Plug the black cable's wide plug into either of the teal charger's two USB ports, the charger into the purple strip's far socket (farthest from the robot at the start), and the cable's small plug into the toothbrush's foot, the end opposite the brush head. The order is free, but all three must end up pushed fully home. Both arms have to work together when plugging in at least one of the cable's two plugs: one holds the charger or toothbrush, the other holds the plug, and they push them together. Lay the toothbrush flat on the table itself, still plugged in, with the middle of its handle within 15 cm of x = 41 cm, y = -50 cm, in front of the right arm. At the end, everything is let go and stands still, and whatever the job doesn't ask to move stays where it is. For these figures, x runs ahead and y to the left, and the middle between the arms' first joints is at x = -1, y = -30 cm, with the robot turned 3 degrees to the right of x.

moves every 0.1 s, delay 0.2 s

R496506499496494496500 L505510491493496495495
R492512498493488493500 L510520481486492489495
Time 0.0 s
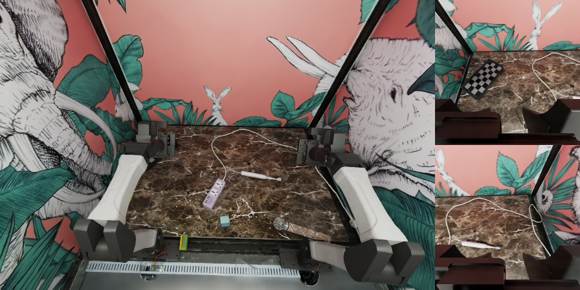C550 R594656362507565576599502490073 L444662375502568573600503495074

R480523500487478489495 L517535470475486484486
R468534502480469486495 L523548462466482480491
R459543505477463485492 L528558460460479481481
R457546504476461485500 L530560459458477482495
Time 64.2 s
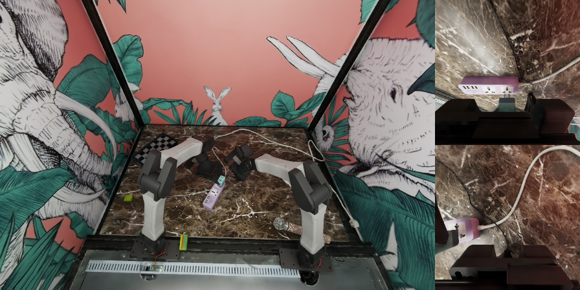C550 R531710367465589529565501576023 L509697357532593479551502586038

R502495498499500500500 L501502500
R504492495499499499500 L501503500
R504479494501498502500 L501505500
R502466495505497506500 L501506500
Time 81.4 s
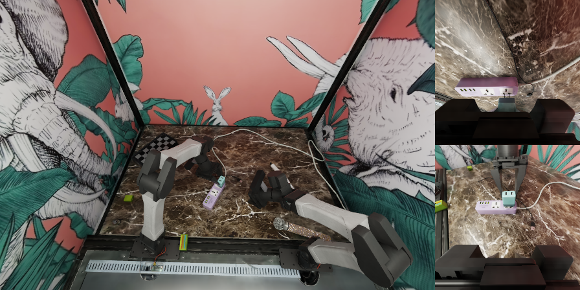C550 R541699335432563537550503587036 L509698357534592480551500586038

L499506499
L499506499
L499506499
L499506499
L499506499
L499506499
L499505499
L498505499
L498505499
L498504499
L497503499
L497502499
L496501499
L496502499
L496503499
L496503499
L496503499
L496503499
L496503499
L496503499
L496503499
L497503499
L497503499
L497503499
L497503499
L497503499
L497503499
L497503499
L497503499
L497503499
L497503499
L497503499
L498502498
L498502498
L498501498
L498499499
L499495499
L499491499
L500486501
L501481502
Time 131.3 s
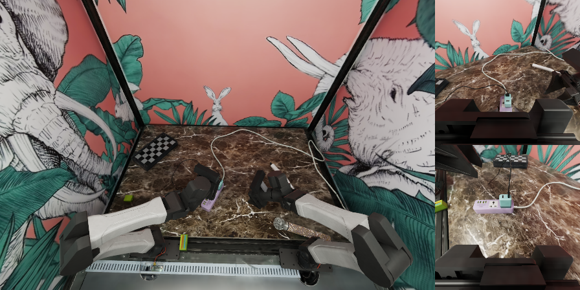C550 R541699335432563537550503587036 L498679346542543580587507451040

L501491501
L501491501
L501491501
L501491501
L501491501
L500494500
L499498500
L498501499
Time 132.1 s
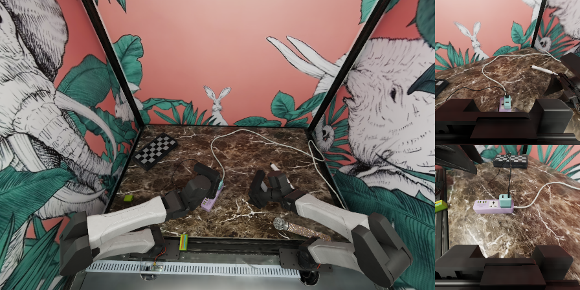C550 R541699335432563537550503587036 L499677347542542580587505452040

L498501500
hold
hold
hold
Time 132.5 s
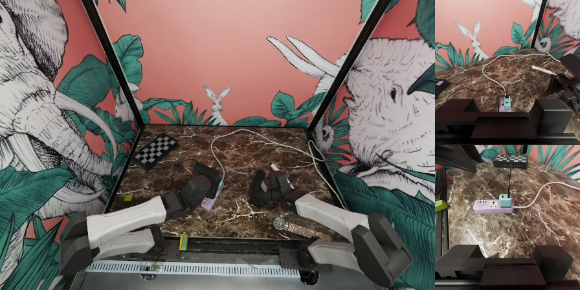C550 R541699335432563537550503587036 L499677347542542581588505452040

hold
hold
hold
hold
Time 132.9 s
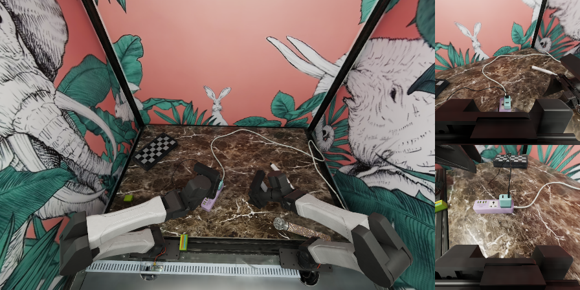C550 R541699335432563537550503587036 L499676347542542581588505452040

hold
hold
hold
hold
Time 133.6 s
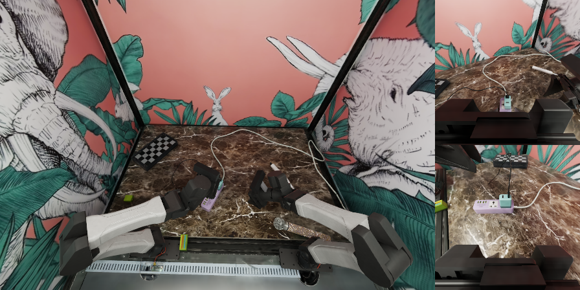C550 R541699335432563537550503587036 L499676347541542581588505452040

done
